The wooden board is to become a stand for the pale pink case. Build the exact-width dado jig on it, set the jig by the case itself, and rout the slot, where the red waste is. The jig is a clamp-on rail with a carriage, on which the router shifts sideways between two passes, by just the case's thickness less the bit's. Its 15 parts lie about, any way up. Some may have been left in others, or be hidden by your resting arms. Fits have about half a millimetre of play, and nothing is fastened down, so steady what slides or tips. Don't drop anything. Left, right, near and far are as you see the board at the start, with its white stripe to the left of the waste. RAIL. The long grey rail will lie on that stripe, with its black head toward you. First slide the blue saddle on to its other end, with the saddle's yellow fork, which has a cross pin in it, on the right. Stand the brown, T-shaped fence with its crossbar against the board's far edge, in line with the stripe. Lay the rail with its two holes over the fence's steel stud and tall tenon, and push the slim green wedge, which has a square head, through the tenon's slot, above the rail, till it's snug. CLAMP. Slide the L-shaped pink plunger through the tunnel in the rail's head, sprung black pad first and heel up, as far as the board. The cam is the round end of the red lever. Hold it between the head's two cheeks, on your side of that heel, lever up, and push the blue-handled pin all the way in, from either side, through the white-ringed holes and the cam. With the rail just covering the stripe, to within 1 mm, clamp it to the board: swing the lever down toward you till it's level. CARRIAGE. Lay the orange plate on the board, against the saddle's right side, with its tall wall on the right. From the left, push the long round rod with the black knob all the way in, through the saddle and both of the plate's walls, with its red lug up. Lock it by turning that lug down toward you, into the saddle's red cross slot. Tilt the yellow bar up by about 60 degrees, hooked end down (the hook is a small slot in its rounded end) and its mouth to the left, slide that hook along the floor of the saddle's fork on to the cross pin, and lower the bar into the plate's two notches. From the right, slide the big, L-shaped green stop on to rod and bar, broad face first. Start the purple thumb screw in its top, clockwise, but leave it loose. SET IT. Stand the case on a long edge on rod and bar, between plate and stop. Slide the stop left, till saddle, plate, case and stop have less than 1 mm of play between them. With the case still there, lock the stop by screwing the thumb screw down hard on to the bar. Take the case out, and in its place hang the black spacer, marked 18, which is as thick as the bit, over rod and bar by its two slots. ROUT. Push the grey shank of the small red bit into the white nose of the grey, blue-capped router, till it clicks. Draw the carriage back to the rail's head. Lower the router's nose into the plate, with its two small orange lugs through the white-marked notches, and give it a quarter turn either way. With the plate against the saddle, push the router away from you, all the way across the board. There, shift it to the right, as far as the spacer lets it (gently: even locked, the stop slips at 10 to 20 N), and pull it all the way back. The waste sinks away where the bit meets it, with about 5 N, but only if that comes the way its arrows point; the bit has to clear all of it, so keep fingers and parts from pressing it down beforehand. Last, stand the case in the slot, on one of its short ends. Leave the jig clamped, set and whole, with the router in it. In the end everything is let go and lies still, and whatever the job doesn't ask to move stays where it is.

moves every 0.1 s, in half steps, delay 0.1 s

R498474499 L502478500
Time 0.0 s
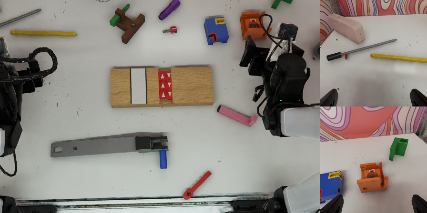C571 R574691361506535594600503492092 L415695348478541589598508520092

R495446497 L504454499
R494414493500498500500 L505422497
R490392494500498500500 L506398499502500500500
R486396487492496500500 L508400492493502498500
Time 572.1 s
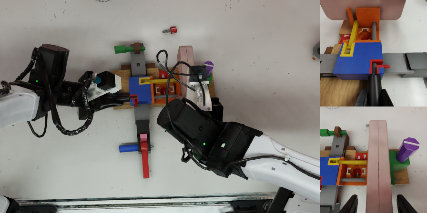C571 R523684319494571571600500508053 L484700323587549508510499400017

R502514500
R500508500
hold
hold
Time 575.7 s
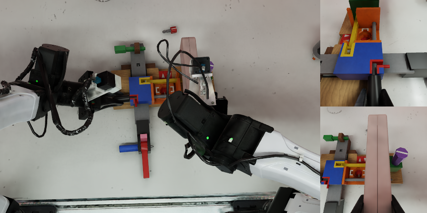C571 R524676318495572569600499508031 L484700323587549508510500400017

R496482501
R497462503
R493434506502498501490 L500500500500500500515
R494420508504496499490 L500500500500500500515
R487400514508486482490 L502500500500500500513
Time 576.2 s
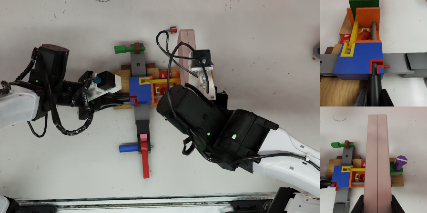C571 R521668320493570571600502508031 L484700323587549508510500400024

R481384521511474462490
R486398534513464435490 L484494496
R495428540509460411490 L468484494
R515472537503456394490 L448478490495498505514
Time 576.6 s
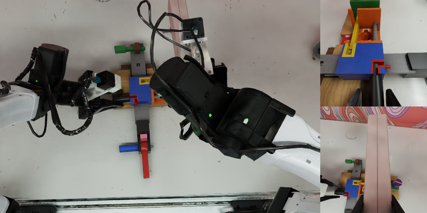C571 R517645325492563577598491517031 L483700324586549509510500401030

R525496533495456386490 L438470484492496510514
R540506529488456385490 L419478472480486530508
R546506530483456387490 L401490465467474549500
R556510525475456389490 L380506457457464568500
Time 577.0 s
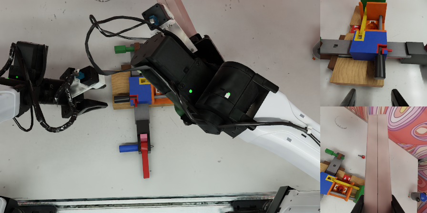C571 R518641331507562578577447535031 L473696324582556514518498402044

R563514524467456391490 L366518450448460581500
R571520520459456393490 L354528441441460589500
R576524516451456395490 L346530435437460594500
R583530512444456398490 L340526428438462598500
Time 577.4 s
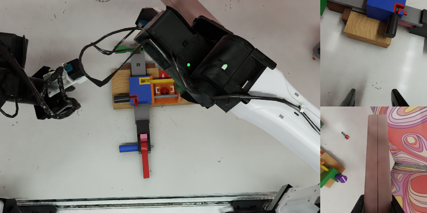C571 R526641336524564573537424554031 L455696322554583515539491408044

R589532509439456402490 L336520427438464600500
R597542507432454406490 L331518424437468602500
R598548505426454409490 L325516424435472605500
R604568503419454415490 L322506422437480606500
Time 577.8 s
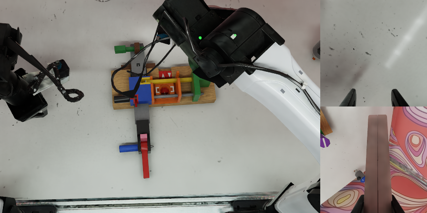C571 R540643340540567563494434575031 L433699317511599499558493419044

R605588501414454418490 L320496423439486605500
R609616498412456427490 L369488437453494577500
R607636499412458437490 L417482455469498551500
R578642499432468457490 L458476471482502529500
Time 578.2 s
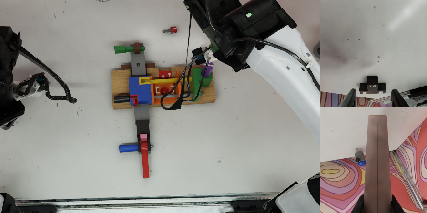C571 R558654341556569546463471588031 L412702309471592475566500425044

R550638502450474473490 L476480477486502518500
R519600502470482487490 L485482479486500512500
R502562501480486493490 L489484480488500509500
R496532499487490497490 L491488482489500507500
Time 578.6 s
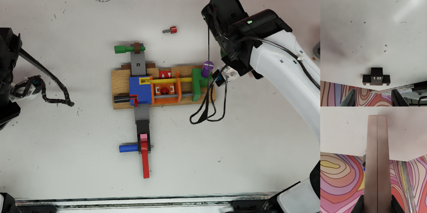C571 R567671342562569538452494588031 L408700309464589473566504425044

R498526492485494498490 L496494483489500505500
R502528485483496496490 L499498488492500502500
R504528483483496496490 L501500494
R504526483483496496490
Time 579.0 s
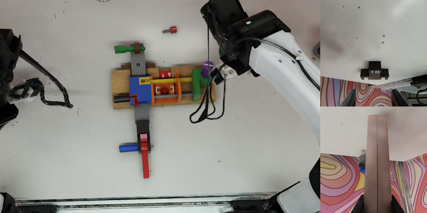C571 R567671343561568540450494586031 L407699306462587469566502425044

R502522483485498498490
R501514487489498499490
R500508492
R501504496
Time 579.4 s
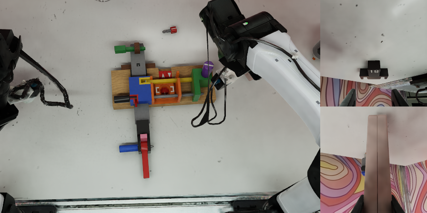C571 R567674341561570537449500586031 L407699306462587468566502425044

hold
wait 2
R498508500 L495514495
R496516501 L487528491
R496522501 L482540486
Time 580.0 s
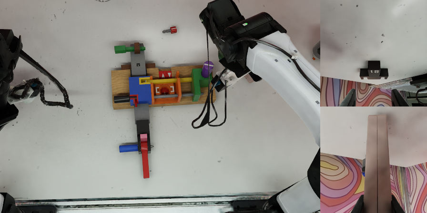C571 R567675341562570536449501586031 L407699306462587469566502425044

R497522505 L479544482500502498500
R496518507 L480540486
R496510509 L484530496
R496508509 L487526497
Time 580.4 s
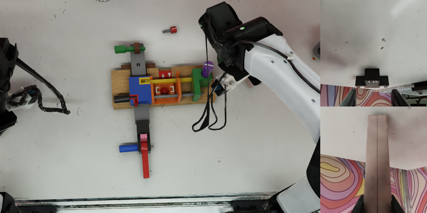C571 R568678340562570534449503586031 L405705303463587468567501426044

R496506509 L487524497
R496506509 L487526491
R496506509 L487526489
R496506507 L487526489
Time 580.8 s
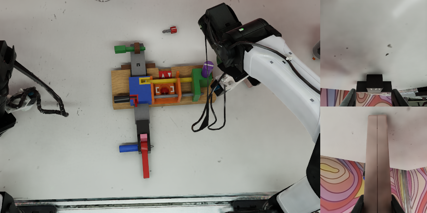C571 R567679340562570535449503586031 L404707303463588469567502425044

R498508507 L487526489
R498506507 L489520490
R496504507 L492516492
R496504507 L494512493
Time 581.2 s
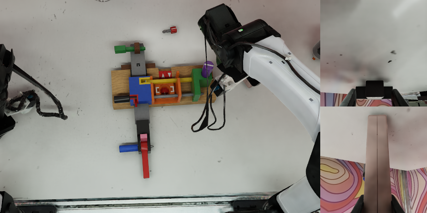C571 R567680340562570535449503586031 L403709303463588470566502425044

R496504507 L494510493
R498504507 L494510491
R498504507 L494508491
R498504507 L496508491
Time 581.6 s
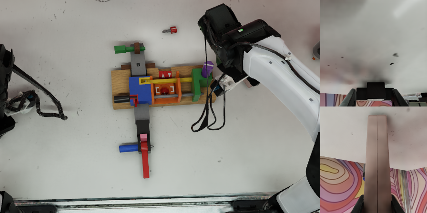C571 R567680340562570535449503586031 L403710303463588470566502425044

R497504505 L497504497
R497502503
R496502501
hold
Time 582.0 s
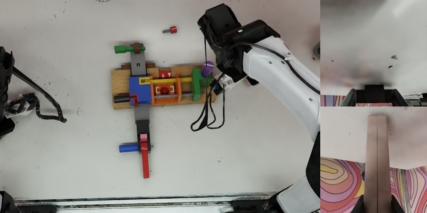C571 R567680341562570536449501586031 L402711302462587469565501424044

hold
hold
hold
hold
L500500500500500502460
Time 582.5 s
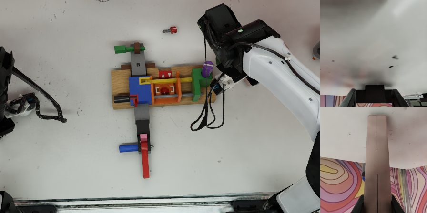C571 R567680341562570536449501586031 L402711302462587469565501424044

L500500500500500500460
L500500500500500500477
L502500500498500500480
L502500500498500500480
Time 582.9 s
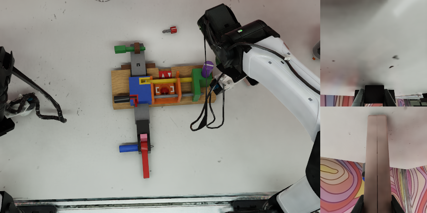C571 R567680341562569536449501586031 L402711302462587469565502424022

L500500500500500500480
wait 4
R500500500498500500521 L502486500
R500500500498500500521 L502472500
R500500500500500500519 L502472500
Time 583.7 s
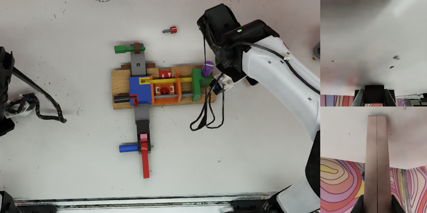C571 R567681341562570535449501586041 L402711302462587469565501424022

R504490501 L500474502
R507486502 L501478504
R506486501 L501480504
R499478496 L501482506
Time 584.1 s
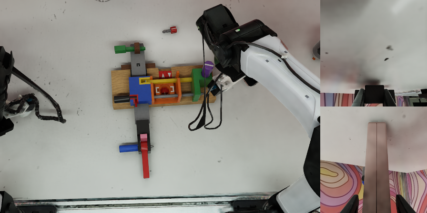C571 R566682341561572534449502586050 L402709301462586467565500424022

R492468492 L502482508
R483460488 L502486508
R480458484 L501492504
R487464481
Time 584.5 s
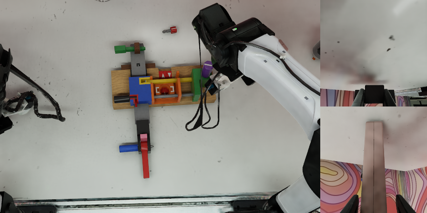C571 R564679341560571536449500586050 L402707302462587469565502424022

R495470479
R497474480
R496474484
R497474486
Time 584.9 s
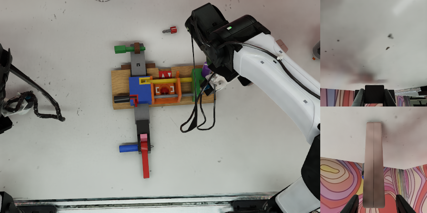C571 R561676339560571536449500586050 L402707302462587469565501424022

R497476486
R496478484
R499482488
R501486489
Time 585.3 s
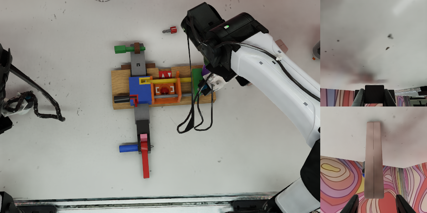C571 R559673338560571536449499586050 L402707302462587469565501424022

R506492492
R505492495
R505492495
R505492497
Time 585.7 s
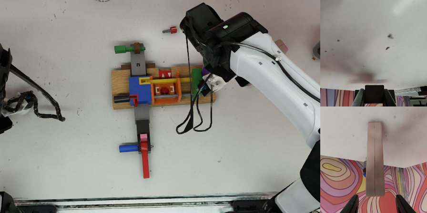C571 R559673337561571536450500586050 L402707302462587469565501424022

R503494497
R501494498
R500496500
hold
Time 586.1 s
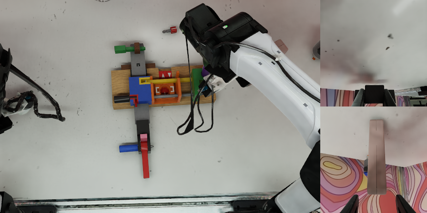C571 R560672337562570535449501586050 L402707302462587469565501424022

hold
hold
hold
R505484505511506510522 L509478502
R509470510521512519522 L516454504
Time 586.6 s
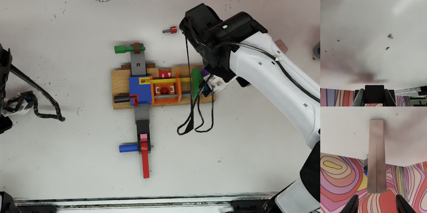C571 R560672337562570536449501586055 L402707302462587469565501424022

R515456519535526533512 L542428510505502497490
R519450526543538543500 L563414513511500493490
R523452536548552554500 L596416512519500483490
R526462539550560560500 L616422511525498475490
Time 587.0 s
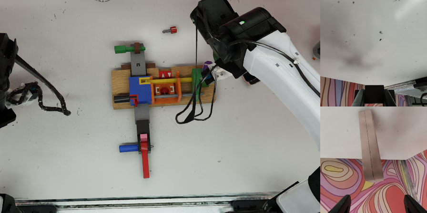C571 R562665339558571539461483590072 L409697306463590477562506422022

R529470542549568564500 L635434514531498466490
R531472542549572566500 L645442520537498456490
R531474544549576566500 L651452527537500450490
R532482546545578565500 L655456534540502443490
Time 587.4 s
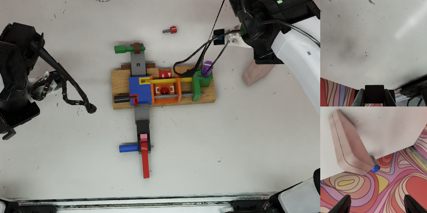C571 R569659345552577538501455589072 L429686309477597496559510420022

R536494545540580564500 L662460547540506437490
R538506546537582565500 L668462556541510432490
R544514545532584564500 L671462561538514429490
R546516544532584564500 L674462564538518427490
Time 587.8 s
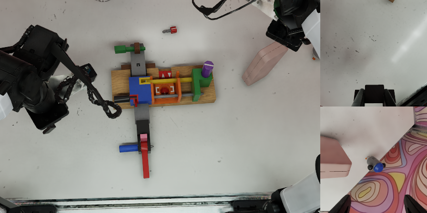C571 R578654351545582535548445568072 L451681311504599513555508417022

R548518544530586563500 L670464563533522426490
R549522541527588561500 L667466560531526426490
R553528540525590562500 L662470555526530430490
R555536538523590560500 L659472554525532432490
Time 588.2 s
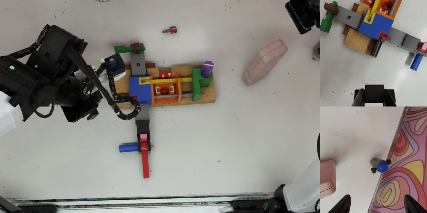C571 R589654357537588529584455530072 L474677317537590524547504412022

R559544531519592559500 L650478550520534438490
R561548530516594558500 L643478545518534440490
R562560526512594557500 L632476542517534444490
R562568520508596556500 L625474537516534449490
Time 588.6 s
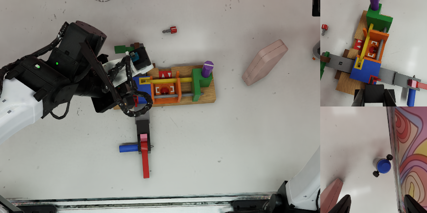C571 R602658361527594522596477483072 L493676323561576521535498406022

R560586510499596556500 L613472534515532453490
R557600505491594556500 L607468533516530455490
R538608497483576547500 L593460533519526460490
R518610491475558541500 L579458530518522465490
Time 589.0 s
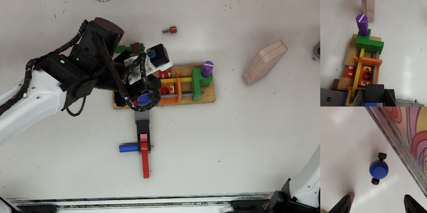C571 R615670361513599510580496440072 L506678325575565513522494403022

R499576494482534529500 L566462525517518469490
R487542499492518518500 L559468523514516474490
R486514503501510512500 L553474522513514478490
R491506506502506508500 L548476521512512481490
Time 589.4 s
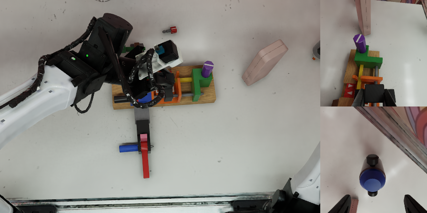C571 R618681359503600499568497426072 L512677327581558510516495401022

R493506506502504508500 L544478520512512481490
R493506506503502505500 L542480519512510483490
R496508507503502505500 L544482518512510483490
R498510507 L544482518510510483490
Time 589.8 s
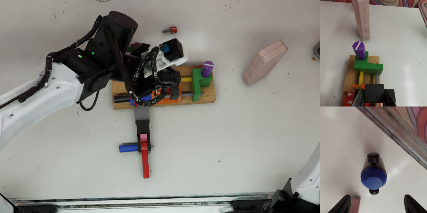C571 R617681359501600499566499425072 L516677328583555508513495401022

R501506504 L546488520511508485490
R503506503 L546494522511508485490
R502506501 L540492519509506485490
R500504500 L533488517509506487490
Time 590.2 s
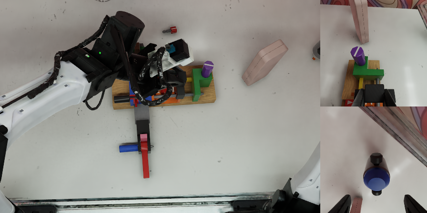C571 R617681360500600500566501425072 L519678328584554507511496401022

R500504500 L527484516507504488490
L524484515507504488490
L524486515507504488490
L522486513507504488490
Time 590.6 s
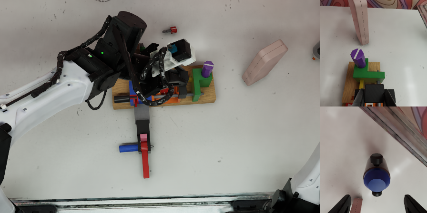C571 R617682360500600500566500425072 L520678329584553507510497401022

L519486512506502490490
L515484509506502492490
L510486506505502495490
L505492503
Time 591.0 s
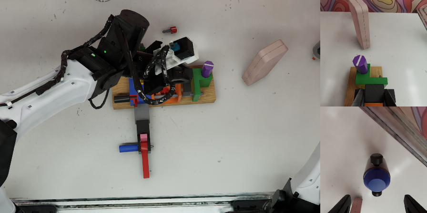C571 R617682360500600500566500425072 L523677330586550507509499400022

hold
L498506500
L498506499
L498504499
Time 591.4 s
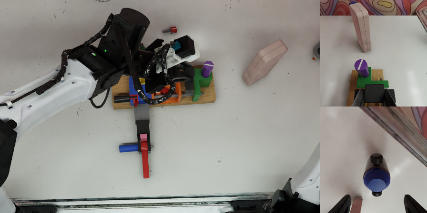C571 R617682360500600500566500425072 L523676331587549507508499400022

hold
hold
L498504499
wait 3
R500516500 L495508503498498500490
R500532500499500502500 L490512509498496500490
R500552498 L490518509
R499550502500498502500 L493524506498496500490
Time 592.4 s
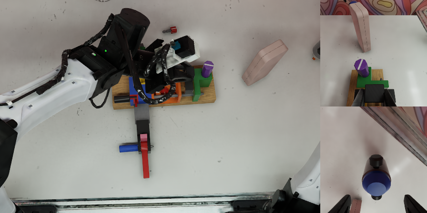C571 R617684360499600499566500425072 L523676331587549507508499400022

R499534506 L493526506
R503518512508498498500 L493530506
R502514510508498498500 L493528506
R501516506506498499500 L493526506
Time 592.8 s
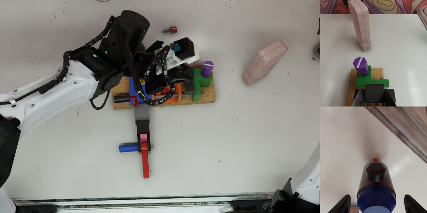C571 R616693359498600496566499425072 L523678331587549507508499400022

R499514504 L493524506
R501506504506498499500 L493522506
R501498504506498499500 L493524506
R500490502506498499500 L493528506
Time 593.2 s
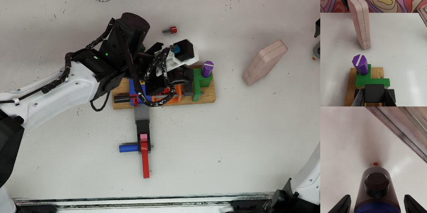C571 R616697359498600496566499425072 L523680331587549507508499400022

R498488500 L493530506
R498488499 L493530506
R498488499 L493524506
R500484498 L493516506
